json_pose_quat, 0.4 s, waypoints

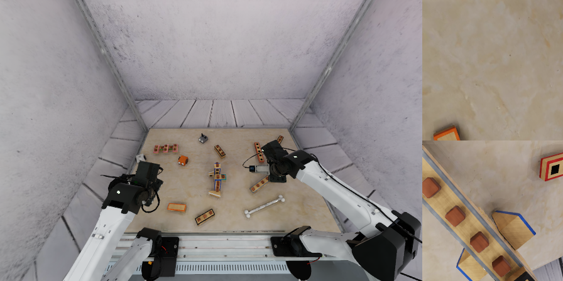R 279 -239 181, 39 -23 -89, 91 -6 41, 57. L 195 318 191, 45 22 -86, 84 -42 34, 51. Camera -43 62 784, 65 0 -76, 0 -100 0
{"right": {"position": [0.279, -0.239, 0.181], "rotation": [0.220, 0.725, 0.649, 0.070], "gripper": 0.057}, "left": {"position": [0.195, 0.318, 0.191], "rotation": [0.035, 0.801, 0.539, 0.259], "gripper": 0.051}}

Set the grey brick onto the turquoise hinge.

{"right": {"position": [0.277, -0.224, 0.137], "rotation": [0.133, 0.544, 0.827, -0.052], "gripper": 0.058}, "left": {"rotation": [0.036, 0.801, 0.538, 0.260], "gripper": 0.052}}
